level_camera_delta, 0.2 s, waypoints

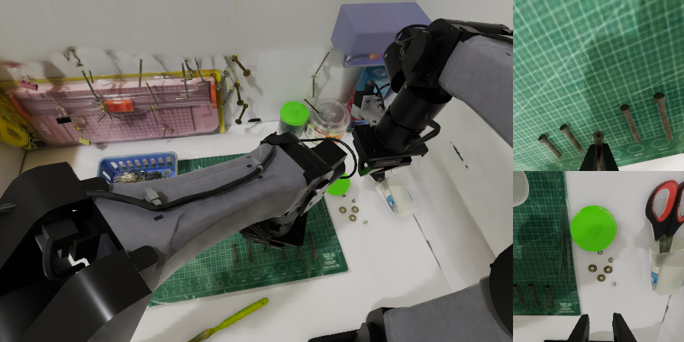R 231 428 272, 0 100 0, 99 0 17, 21. L 53 516 167, -3 100 -1, 97 2 -23, 5. Camera 558, 5 85 52, 100 -6 0

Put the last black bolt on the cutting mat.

R500500500500500500501 L501507493501469498495
